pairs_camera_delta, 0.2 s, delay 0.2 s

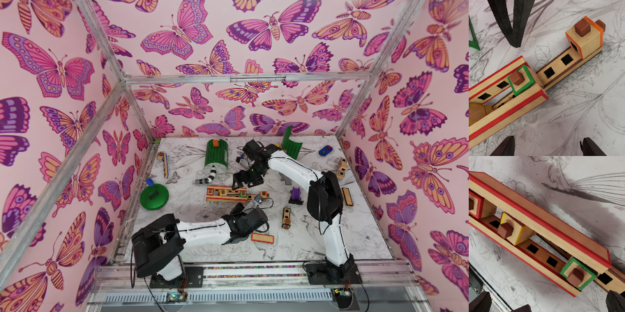R 36 140 887, -47 65 60, 77 -4 64, 93. L 49 234 852, 14 -17 98, 80 60 -1, 57. Camera 888, -1 -62 -78

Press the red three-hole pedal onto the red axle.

R: position x=+8 y=+0 z=-5 rotation rx=-5.6 ry=+5.6 rz=+5.3 grip=+1 | L: position x=+16 y=+7 z=-32 rotation rx=-11.3 ry=+2.8 rz=+20.5 grip=+1
